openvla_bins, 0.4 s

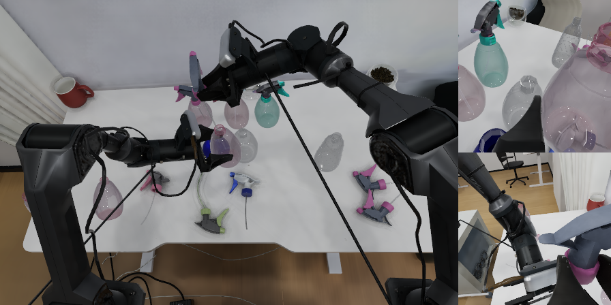R -53 -135 625, -88 26 39, 2 -81 59, 29. L -15 -18 777, 93 -8 36, 30 74 -61, 75. Camera 850, -10 -46 -88

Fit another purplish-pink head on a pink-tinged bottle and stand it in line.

132 134 136 128 128 128 0 128 128 128 128 128 128 91
